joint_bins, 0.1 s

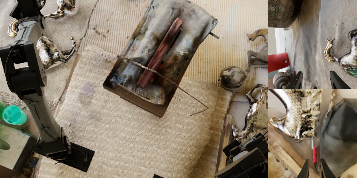R joints -38 108 31 5 -1 -8, 231 -397 52, 25 -18 -95, -50 -87 3, 22. L joints 32 127 87 -4 -28 51, 435 590 196, 28 74 -61, 2 -65 -76, 49. Camera 24 -43 1229, 25 9 -96, 35 -94 0

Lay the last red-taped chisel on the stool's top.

128 128 128 127 128 128 58 128 128 128 128 128 128 139
